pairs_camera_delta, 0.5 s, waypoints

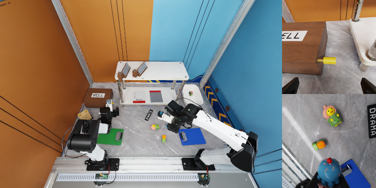R 189 215 747, -15 53 84, 53 -67 52, 29. L -244 107 937, -9 -46 88, 99 2 11, 96. Camera 863, 1 -65 -76

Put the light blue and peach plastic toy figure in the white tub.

R: position x=+138 y=-96 z=+78 rotation rx=+9.4 ry=+14.9 rz=+30.1 grip=-29 | L: position x=+0 y=+0 z=+0
